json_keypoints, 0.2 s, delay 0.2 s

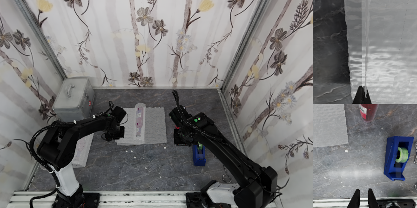R 220 -188 186, 24 -1 -97, -3 -100 0, 14. L 327 161 21, 16 -1 -99, 3 -100 1, 2. Camera -125 -56 883, 63 -1 -77, 0 -100 1
{"right": {"points": [190.6, -187.1, 302.5, 220.4, -170.7, 186.1, 219.6, -204.7, 186.1]}, "left": {"points": [307.7, 162.1, 139.7, 327.5, 150.3, 21.4, 326.9, 172.7, 21.2]}}

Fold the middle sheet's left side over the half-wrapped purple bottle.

{"right": {"points": [190.7, -186.9, 302.7, 220.6, -170.6, 186.4, 219.8, -204.5, 186.4]}, "left": {"points": [305.7, 153.9, 178.5, 327.4, 144.8, 60.4, 326.5, 164.8, 60.4]}}
